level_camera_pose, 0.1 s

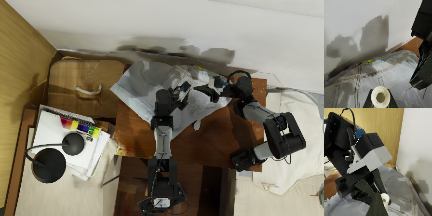R 141 1068 246, -99 5 9, 9 0 100, 1. L 111 1125 261, 64 40 66, 72 0 -70, 18. Camera 1248, 0 99 15, 100 0 0
R535767312401505509509500600001 L528781315564540566572500430018

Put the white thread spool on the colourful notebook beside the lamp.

R535767314401505511511499599000 L528781315564540566572500430006
